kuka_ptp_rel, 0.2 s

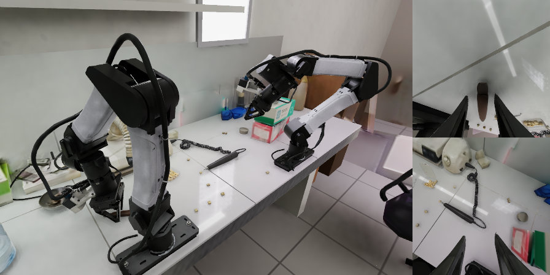R joints 55 41 45 -59 18 20, 153 -179 183, 56 28 -78, 48 -87 4, 45. L joints 19 83 38 -53 6 -39, 165 349 15, -10 -13 -99, 85 -53 -2, 42. Camera -350 476 519, 66 -58 -48, -65 -76 2

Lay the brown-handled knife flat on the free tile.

R: GRIP(45.4)
L: PTP_REL {A1 1.13, A2 -2.94, A3 6.67, A4 -10.19, A5 -0.10, A6 1.19}
